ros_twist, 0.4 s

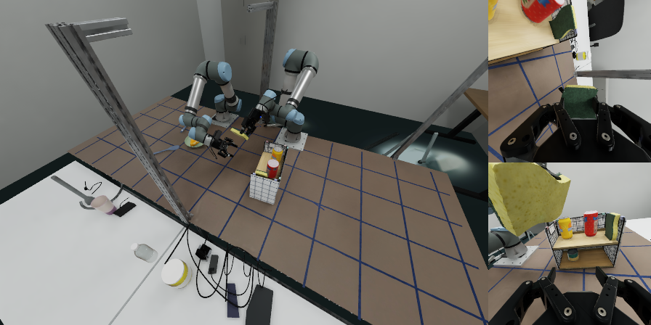R 544 96 199, -23 90 -37, 97 19 -14, 85. L 508 138 331, 80 -17 -58, 55 -18 81, 59. Camera 1221 500 955, -60 -30 -74, -45 89 1

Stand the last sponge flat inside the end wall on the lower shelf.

right_twist: {linear: {x: -0.011, y: -0.029, z: 0.020}, angular: {x: -0.01, y: 0.03, z: -0.02}}
right_gripper: {position: 0.085}
left_twist: {linear: {x: 0.000, y: 0.000, z: 0.000}, angular: {x: 0.00, y: 0.00, z: 0.00}}
left_gripper: {position: 0.019}
